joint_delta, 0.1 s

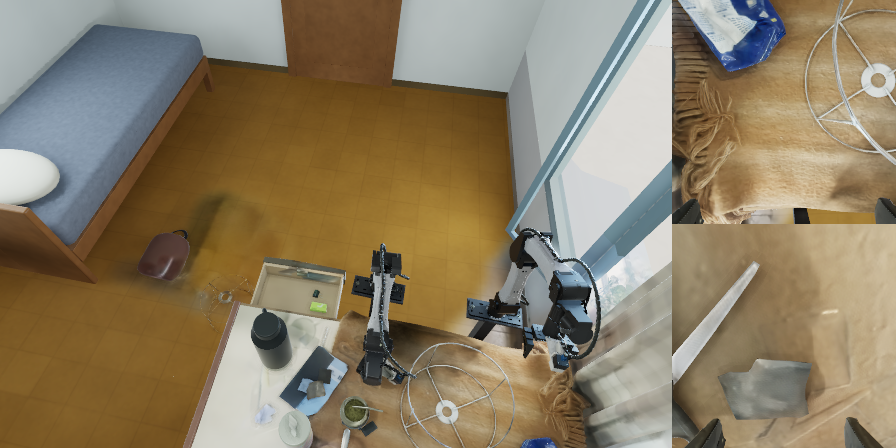R joints 4 106 71 -54 0 -65, 334 -206 41, 3 0 -100, 94 -35 3, 66. L joints 13 76 97 -84 6 12, 271 275 305, 47 0 -88, 0 -100 -1, 93. Camera 787 -227 1500, -58 -13 -81, -22 97 0

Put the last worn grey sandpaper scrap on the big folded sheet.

R507512487505499498501
